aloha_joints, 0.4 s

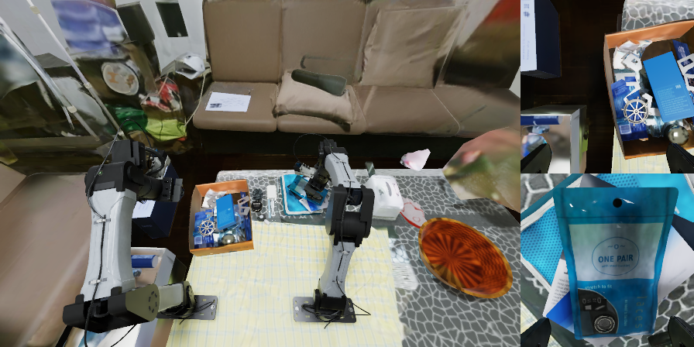R joints -5 118 101 -64 -7 -63, 437 -246 110, 17 11 -98, 85 -52 9, 92. L joints 13 76 96 -83 5 12, 274 274 309, 46 1 -89, -1 -100 -1, 92. Camera -89 -45 838, 64 4 -77, 2 -100 -3
[0.219, 1.327, 1.670, -1.441, 0.091, 0.205, 1.00, -0.085, 2.061, 1.767, -1.110, -0.126, -1.100, 1.00]

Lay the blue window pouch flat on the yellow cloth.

[0.219, 1.327, 1.670, -1.441, 0.091, 0.205, 1.00, -0.078, 2.081, 1.809, -1.105, -0.126, -1.106, 1.00]
